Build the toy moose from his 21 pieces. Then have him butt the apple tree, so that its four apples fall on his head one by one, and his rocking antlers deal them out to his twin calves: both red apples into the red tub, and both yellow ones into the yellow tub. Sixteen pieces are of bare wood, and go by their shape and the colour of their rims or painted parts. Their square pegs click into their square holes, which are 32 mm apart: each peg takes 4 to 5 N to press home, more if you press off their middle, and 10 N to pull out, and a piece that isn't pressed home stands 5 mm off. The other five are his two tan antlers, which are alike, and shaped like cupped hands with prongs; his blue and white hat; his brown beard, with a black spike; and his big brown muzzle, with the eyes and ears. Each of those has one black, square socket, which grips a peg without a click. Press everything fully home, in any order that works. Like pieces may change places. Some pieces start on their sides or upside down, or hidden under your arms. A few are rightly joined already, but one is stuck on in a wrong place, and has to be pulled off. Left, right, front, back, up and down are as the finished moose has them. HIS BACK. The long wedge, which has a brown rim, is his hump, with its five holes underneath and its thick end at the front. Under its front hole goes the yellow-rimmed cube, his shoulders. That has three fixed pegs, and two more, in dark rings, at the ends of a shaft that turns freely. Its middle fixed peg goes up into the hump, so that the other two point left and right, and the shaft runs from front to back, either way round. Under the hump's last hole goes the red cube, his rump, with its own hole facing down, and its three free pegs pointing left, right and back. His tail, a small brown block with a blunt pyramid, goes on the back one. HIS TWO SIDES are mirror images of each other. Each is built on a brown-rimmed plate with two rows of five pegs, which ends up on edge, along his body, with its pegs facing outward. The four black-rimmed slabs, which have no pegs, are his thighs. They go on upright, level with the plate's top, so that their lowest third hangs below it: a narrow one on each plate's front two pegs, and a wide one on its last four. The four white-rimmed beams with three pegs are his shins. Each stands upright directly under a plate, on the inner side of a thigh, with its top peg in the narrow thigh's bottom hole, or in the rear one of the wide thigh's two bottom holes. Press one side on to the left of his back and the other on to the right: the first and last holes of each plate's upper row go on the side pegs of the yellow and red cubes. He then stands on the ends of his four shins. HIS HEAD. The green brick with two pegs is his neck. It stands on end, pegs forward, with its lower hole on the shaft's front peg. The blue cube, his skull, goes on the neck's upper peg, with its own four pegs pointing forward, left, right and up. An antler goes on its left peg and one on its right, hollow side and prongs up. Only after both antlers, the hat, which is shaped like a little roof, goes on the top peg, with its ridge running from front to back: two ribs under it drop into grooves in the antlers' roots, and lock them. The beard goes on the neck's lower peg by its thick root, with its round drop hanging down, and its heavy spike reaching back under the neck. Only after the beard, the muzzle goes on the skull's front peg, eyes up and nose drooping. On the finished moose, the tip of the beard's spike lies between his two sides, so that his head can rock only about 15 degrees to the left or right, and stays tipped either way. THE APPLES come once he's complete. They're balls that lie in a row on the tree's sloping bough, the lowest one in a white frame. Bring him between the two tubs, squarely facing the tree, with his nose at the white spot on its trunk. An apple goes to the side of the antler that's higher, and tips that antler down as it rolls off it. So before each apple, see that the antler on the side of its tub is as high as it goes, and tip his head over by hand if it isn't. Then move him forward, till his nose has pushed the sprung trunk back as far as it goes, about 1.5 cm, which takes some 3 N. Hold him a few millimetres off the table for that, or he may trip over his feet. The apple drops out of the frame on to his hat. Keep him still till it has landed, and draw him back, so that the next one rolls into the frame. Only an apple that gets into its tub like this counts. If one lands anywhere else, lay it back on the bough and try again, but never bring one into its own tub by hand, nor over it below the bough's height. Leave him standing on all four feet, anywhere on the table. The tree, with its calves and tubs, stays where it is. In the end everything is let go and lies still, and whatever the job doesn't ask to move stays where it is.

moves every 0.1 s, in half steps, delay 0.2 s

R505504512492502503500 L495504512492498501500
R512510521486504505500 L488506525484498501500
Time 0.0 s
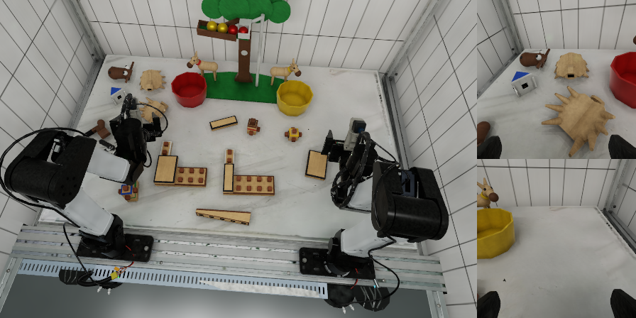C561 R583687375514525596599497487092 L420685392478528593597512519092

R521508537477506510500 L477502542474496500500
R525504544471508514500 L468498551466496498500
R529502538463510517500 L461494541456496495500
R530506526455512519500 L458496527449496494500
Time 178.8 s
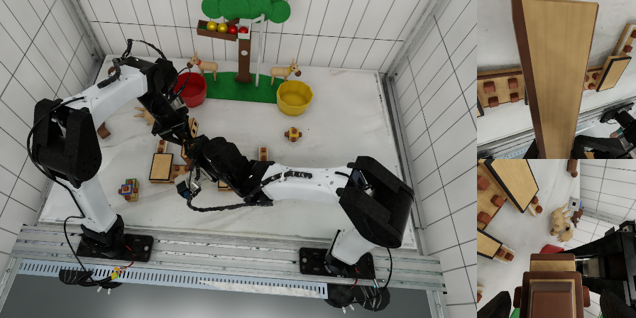C561 R470673351438548562455414522074 L465681361543587477590459514021

R498504498
R498504498
R513492483
R526480468
R539462459498502502500
R539448453
R526424468490502503490 L506500500510512497490
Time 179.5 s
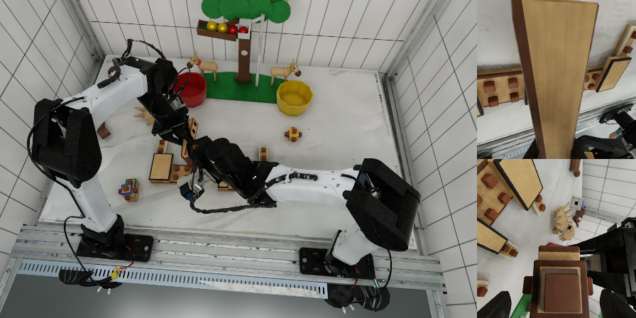C561 R474670348438548562454414522074 L465681362543587477590459515021

R517410485482504499490 L512502497520524497490
R518384497474508500485 L518504493536544495490
R522362498466510502490 L525504488548562493490
R538376505446516506495 L529496486559574490490
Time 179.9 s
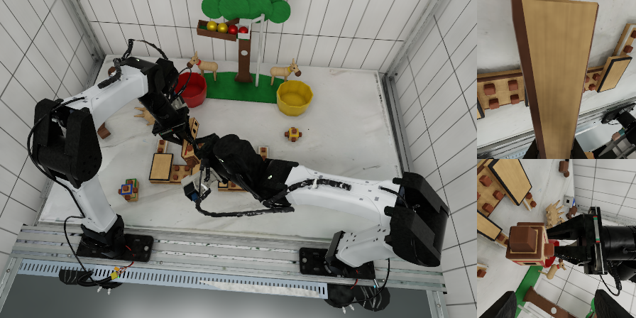C561 R476654345438549561457413525061 L466682361542588478591458506021

R547400513428520509500 L530490494567580487490
R545448519411524513500 L530490496569584489490
R536496519399526513500 L532490500571586489490
R525530518393528516500 L534490502574586491490
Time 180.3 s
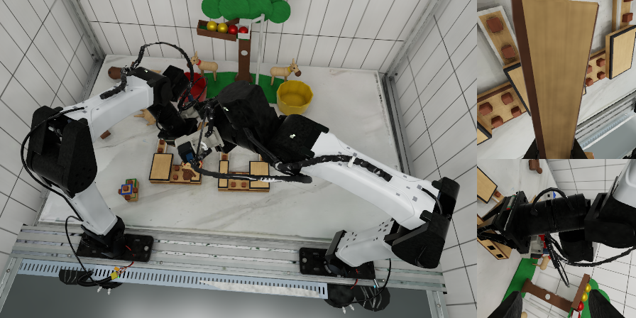C561 R483625353438555556474419552056 L472682356538591486581460458021

R521534516391530520500 L534488502574586491490
R521526514394534526500 L536484503576586490490
R523516514396538532500 L536482505576586490490
R525518506396540532500 L538480505578586492490
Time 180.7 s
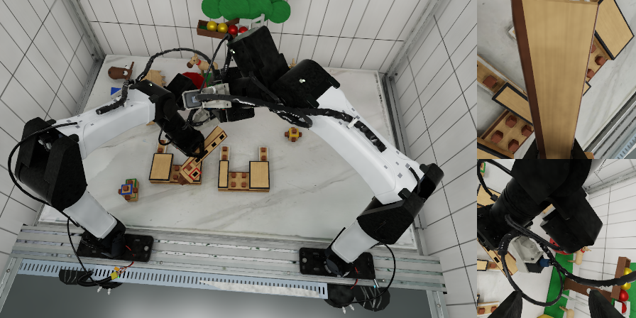C561 R487626361440569540492445583056 L476683352537593495558473423021

R526522502396540530500 L540476505580586492490
R528532494396538528500 L542472503580586494490
R529540488394540526500 L544468505582584494490
R530556474393538520500 L544466503582582494490
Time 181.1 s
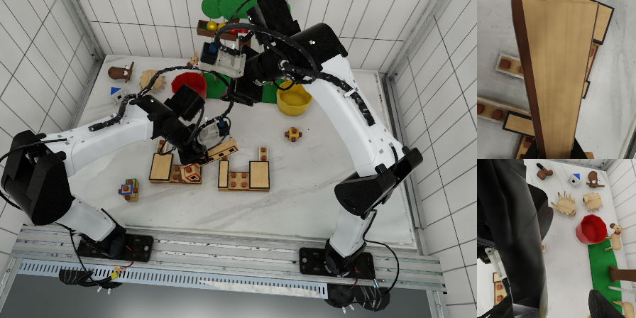C561 R494626367436573524519485597056 L480682348539592507520499402021

R530562466393538516500 L544462503584580494490
R528586440394532506500 L544458501584580494490
R528612420393526496500 L546454501586578494490
R531624397397522489500 L544452501582572494490
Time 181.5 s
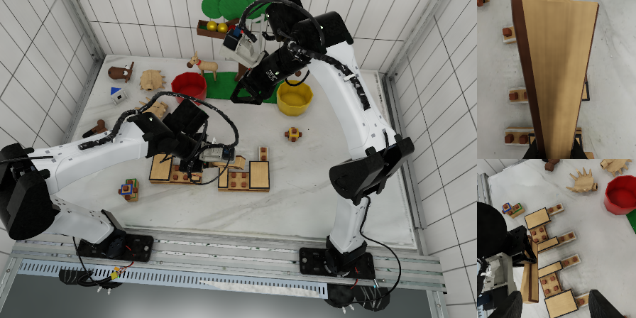C561 R502638364434575499541537583056 L485681344545587520475534410021

R534604385409520489500 L540452499580564494490
R528568388427518491500 L534454504566550493490
R521542400441516494500 L531456508556538492490
R506522415454512497500 L525462514539524489490
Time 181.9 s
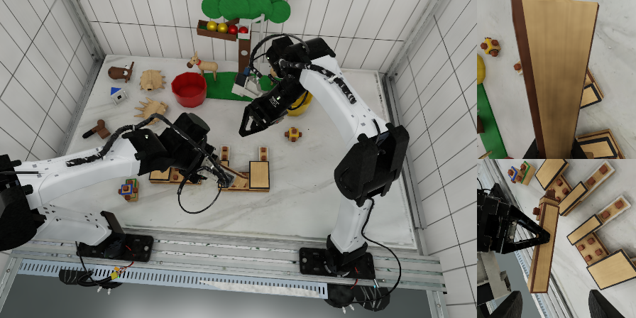C561 R508658350441576472553562558056 L488679341551581528450555433021

R496516420458508497500 L521468514529514488490
R491508428466506496500 L517470515521508488490
R487504431468502496500 L517470513517506489490
R488496449476502498500 L517470511515504487490
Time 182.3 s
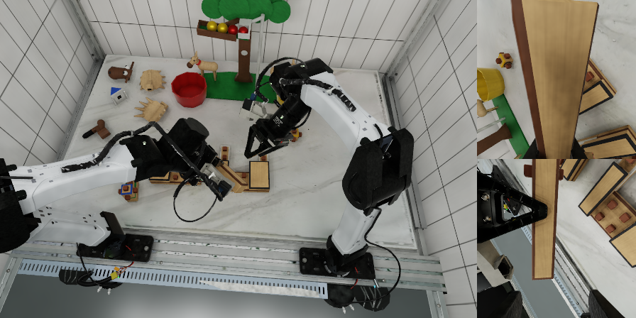C561 R510664339443572461559569542056 L489678341553578532444561444021

R490490467484502501500 L517470511513504487490
R494488478486502503500 L515470511513502487490
R495488480488502503500 L515472511513502487490
R495488480488502503500 L515472509513502487490
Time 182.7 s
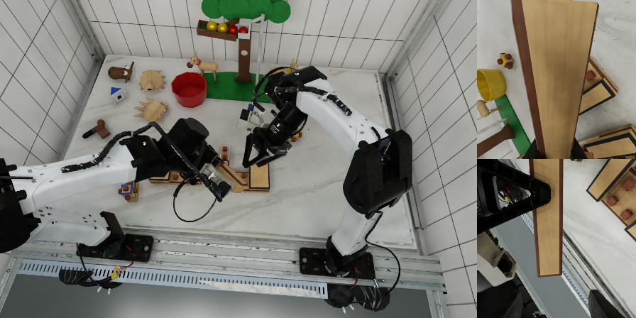C561 R509664335444572458561570538056 L489678341554578532443561445021

R495488480488502503500 L515472509513502487490
R495488480490500503500 L515472509513502487490
R495488480490500503500 L515472509511502487490
R495488480490500505500 L515472509511502487490
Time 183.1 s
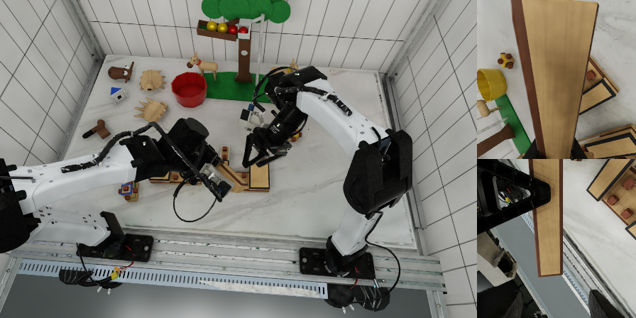C561 R509664335444571458561570538056 L489678341554578532444562445021

R495488480490500505500 L515472509511502487490
R495488480490500503500 L515472509511502487490
R495488482490500503500 L515472509511502487490
R495488482490500503500 L515476509511502489490
R495488482490500503500 L511482507507502491490
R495488482490500503500 L506492504506502496490
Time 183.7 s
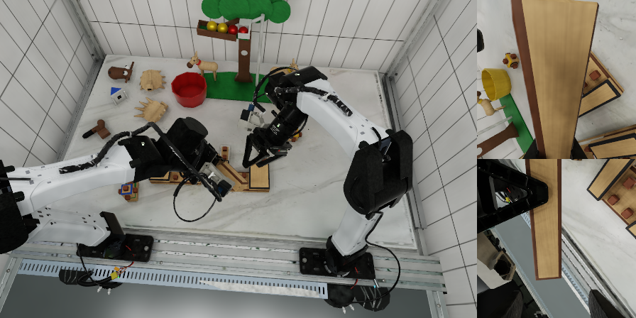C561 R509664335444571458561570538056 L490675342556575535446565447021

R495488482490500503500 L504496502
R495490482490500503500
R497492486492500503500
R497494492
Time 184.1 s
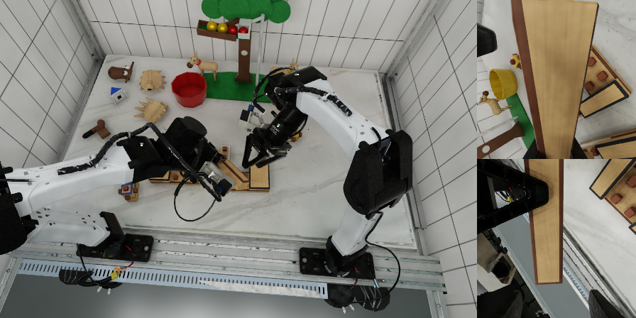C561 R509664334444570456560571536056 L490675342558574535446567448021

R500496494
R500498496
R500498496
R500498496
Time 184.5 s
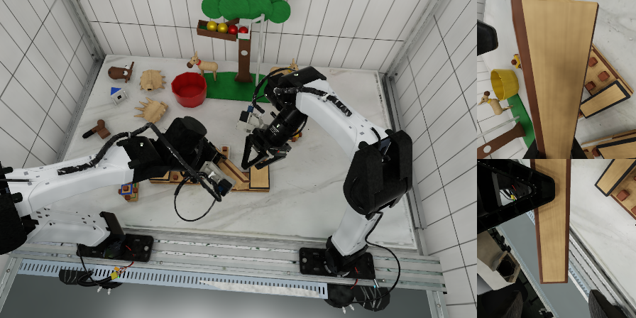C561 R508663333443569455560572535056 L491674343558573536446567449021

R500498496
R500498496
R500498496
hold
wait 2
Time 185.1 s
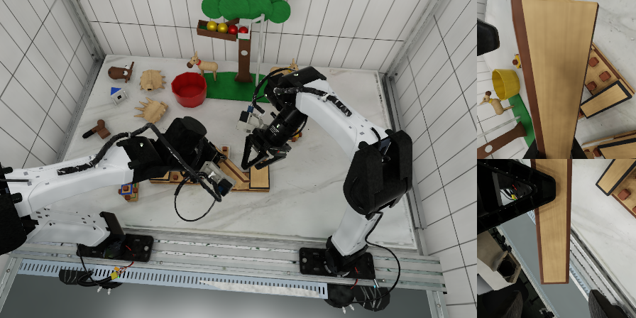C561 R508663333443569455560572535056 L491674343558573536447568449021

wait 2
R489514491502500502500
R481524483
R479526486
R476526496506502504500
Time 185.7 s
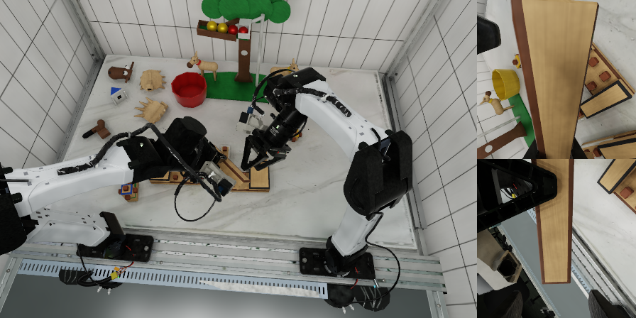C561 R508664330444568453560573534056 L491674343558573536447568449021

R476524506508502505500
R478524506508502505500
R478520508508502505500
R480518507506502504500
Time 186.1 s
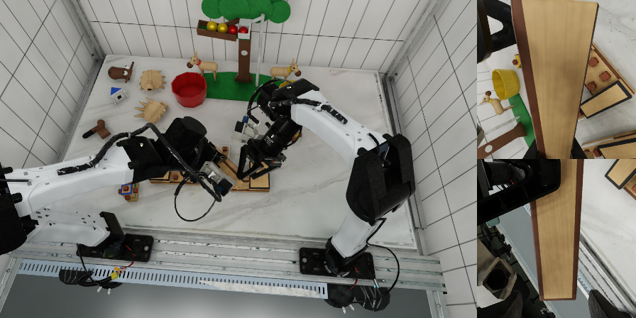C561 R505668328444568453559573534056 L491674343558573536447568449021

R482516505506502504500
R484516503506502504500
R488514505504502504500
R491508509504502504500
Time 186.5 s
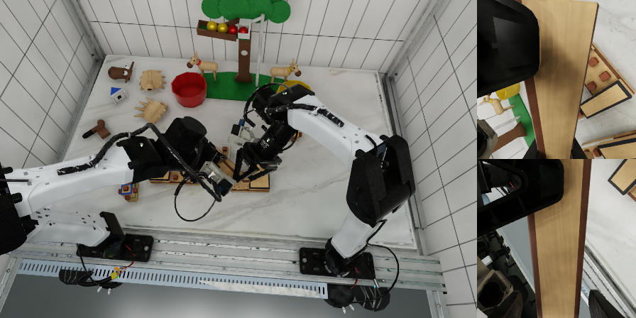C561 R503670327443568454559573535056 L491674343558573536447568449021

R493504511504502504500
R495504510
R495504508
R496504504
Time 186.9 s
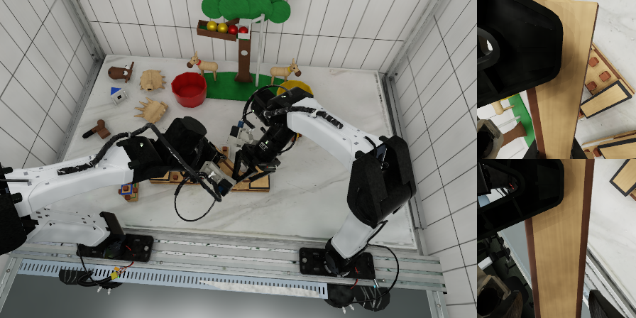C561 R502670327442568455559573534056 L491674343558573536447568449021

R498504502502500500500
R498504502
R498504502
R498504504
R498504504
R498504504
R498504504
R498504504
R498504504
R498504504
R500504504
R500504504
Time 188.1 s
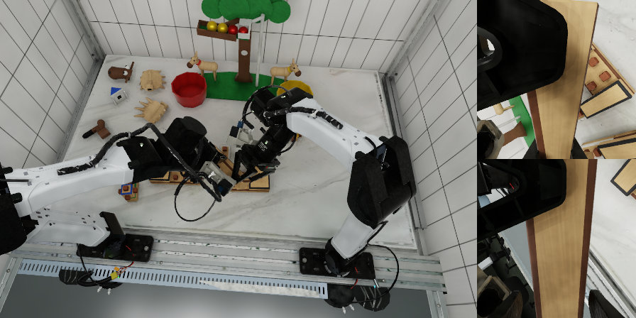C561 R502670327442568455559573534056 L491674343558573536447568449021

hold
hold
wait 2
R502502502500500500460
R502502502500500500460
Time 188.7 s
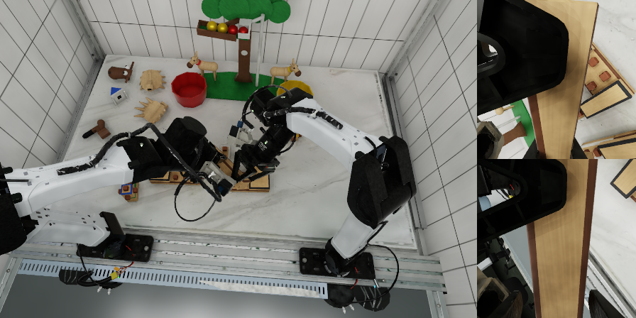C561 R502671327442568455559573535056 L491674343558573536447568449021

R502502500500500500464
R500500500498500502470
R500500500498500502470
R500500500498500500470
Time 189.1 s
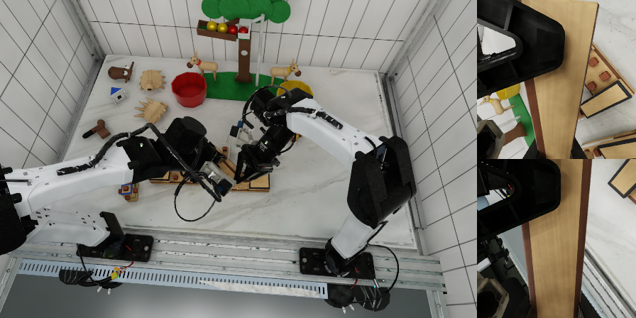C561 R502671327443569455559572535031 L491674343558573536447568449021

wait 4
L500502500500500500523
L500502500498500500523
L500502500498500500520
hold
hold
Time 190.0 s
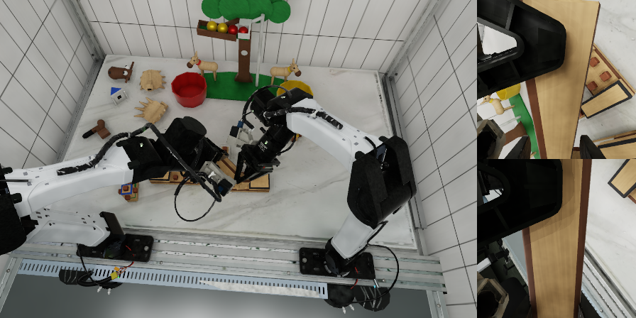C561 R502671327443569455560572535031 L491674343558573536447568450043

hold
hold
hold
hold
hold
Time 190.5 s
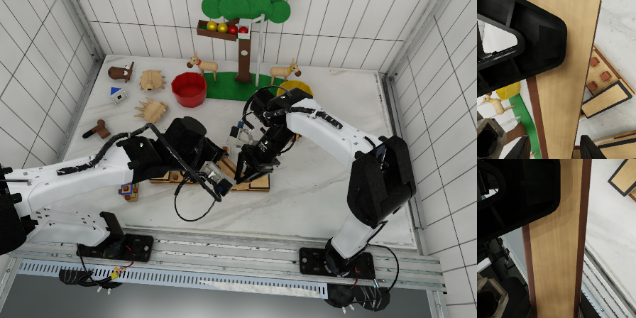C561 R502671327443569455560572534031 L491674343558573536447568450043

R498496500 L489488491
R498496500 L479476486
L466460478
L462448475
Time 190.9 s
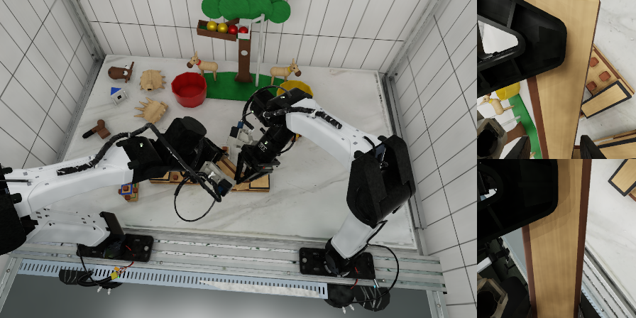C561 R502671327443568455560572534031 L490674342558573535446567449043

R508508525516494505490 L464452479
R516516551531488508490 L469460482
R535532590555478508490 L477478490
R549546625577470504490 L485490493
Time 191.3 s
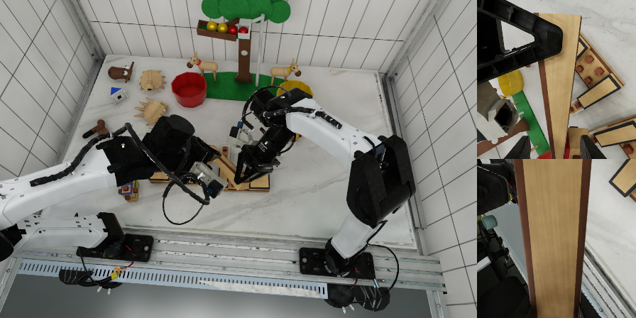C561 R503671328442568455557573537031 L485667339560572536447569450043

R567552646590462499490 L492492499
R580554655598456493490 L496490500
R592550656597450485490 L498488502
R602548655597448477490 L498488502
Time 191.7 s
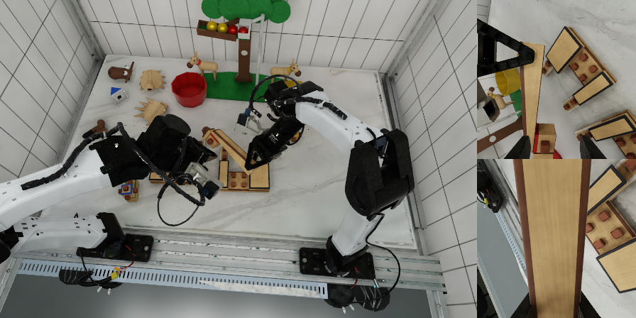C561 R512678346444579473549557566031 L484667337558574535446567449043

R611540650592446469490 L498486502
R619536646588446464490 L498486502
R624528637579448456490 L498486502
R628524631573450453490 L498486502
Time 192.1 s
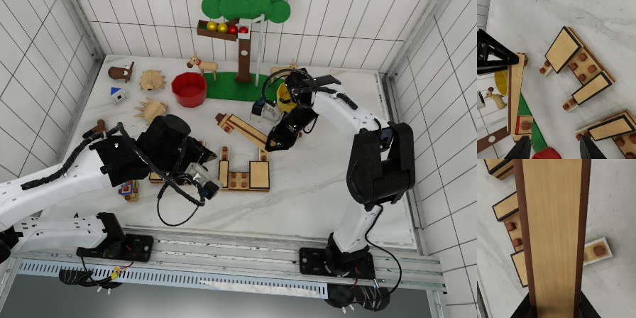C561 R530685369457590499531516594031 L484667337558574535446567449043

R612520610559458454490 L498486502
R599518591547464458490 L500488502
R567524565534476467490 L500490502
R544528547524486476490 L500496500
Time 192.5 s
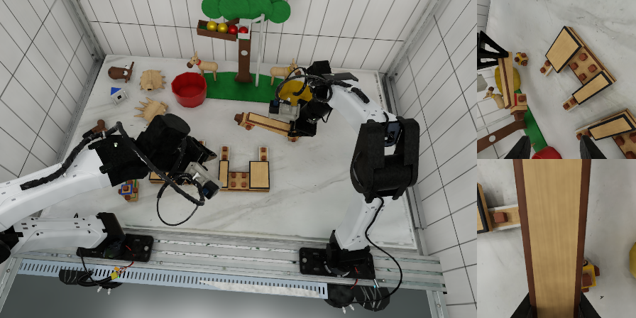C561 R545689381470595514514490598031 L483666338558573535446567449043

R524534532517492485490
R515544519509498489490
R513538513505502492490
R513526511505504492490
